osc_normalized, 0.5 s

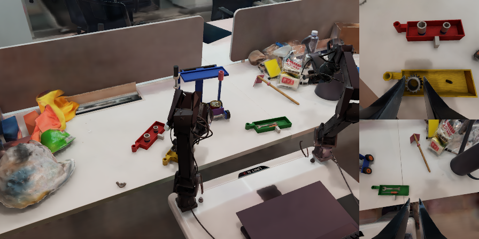R 214 -380 226, 56 -6 -82, -11 -99 0, 17. L 254 237 49, 48 41 -78, 62 -78 -3, 35. Camera -663 619 930, 73 -32 -60, -40 -92 0

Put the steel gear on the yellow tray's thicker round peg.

[0.000, 0.000, 0.000, 0.000, 0.000, 0.000, 0.63, -0.024, -0.033, -0.031, 0.005, 0.002, -0.016, 0.58]
